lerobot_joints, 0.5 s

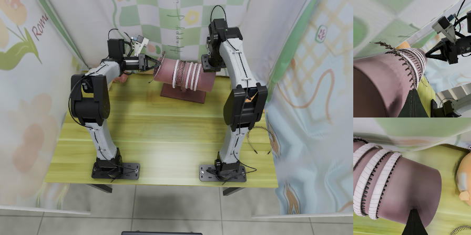R joints 9 108 110 -76 1 0, 405 -169 210, 27 3 -96, 16 -99 1, 0. L joints -1 109 75 -5 76 -17, 430 61 217, 18 -97 -15, -54 -23 81, 1. Camera -185 -21 885, 46 0 -89, 2 -100 2
{"right_j1.pos": 8.9, "right_j2.pos": 108.1, "right_j3.pos": 109.8, "right_j4.pos": -76.3, "right_j5.pos": 0.7, "right_j6.pos": -0.4, "right_grip.pos": 0, "left_j1.pos": -0.7, "left_j2.pos": 109.0, "left_j3.pos": 75.2, "left_j4.pos": -5.1, "left_j5.pos": 75.7, "left_j6.pos": -16.8, "left_grip.pos": 1}

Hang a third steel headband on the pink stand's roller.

{"right_j1.pos": 9.5, "right_j2.pos": 110.8, "right_j3.pos": 107.6, "right_j4.pos": -75.9, "right_j5.pos": 0.1, "right_j6.pos": 0.0, "right_grip.pos": 0, "left_j1.pos": -3.8, "left_j2.pos": 111.2, "left_j3.pos": 67.7, "left_j4.pos": 27.2, "left_j5.pos": 75.8, "left_j6.pos": -47.1, "left_grip.pos": 0}
